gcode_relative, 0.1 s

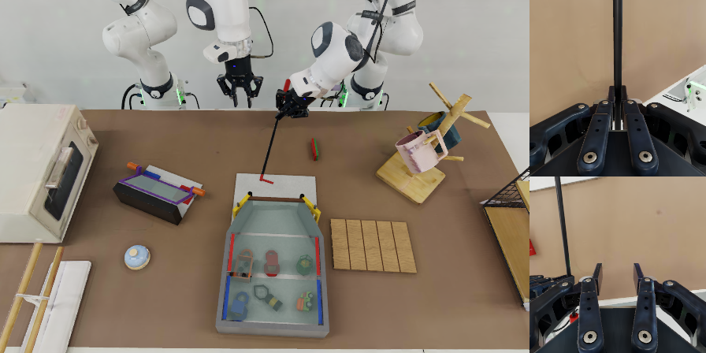R 267 -63 159, 14 7 -99, -18 -98 -9, 40. L 237 56 79, -13 -53 -84, -20 -82 54, 8. Camera 1060 -9 886, -58 1 -82, 1 100 1

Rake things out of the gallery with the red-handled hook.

T1 G91 G1 X-9.6 Y9.8 Z-3.1 A0.4 B-0.7 C0.4 S39.7
T2 G91 G1 X3.8 Y-1.3 Z-2.0 A-1.0 B0.4 C1.9 S0.3
